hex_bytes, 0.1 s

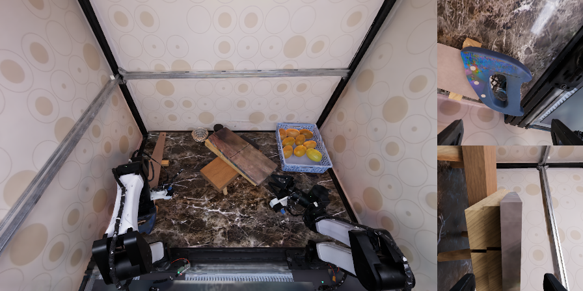R 235 715 399, -78 2 62, 0 -100 2, 57. L -302 726 279, -15 98 -14, 43 -6 -90, 80. Camera 891, -1 76 65, 100 1 0

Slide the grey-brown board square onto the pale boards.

7FD84B7BA7ED7EB7EC63A800800800800800800295
